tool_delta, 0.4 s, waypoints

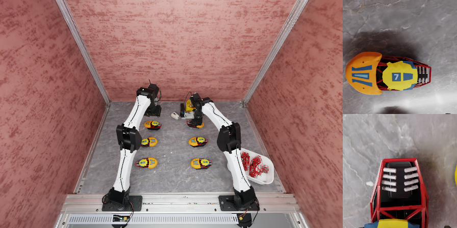R 177 826 609, -3 98 20, 12 -19 97, 61. L -110 746 593, 5 98 18, 99 -3 -12, 63. Camera 888, 1 77 63, 100 -1 0

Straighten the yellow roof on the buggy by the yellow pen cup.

R500500500500500500489 L500500500500500500501
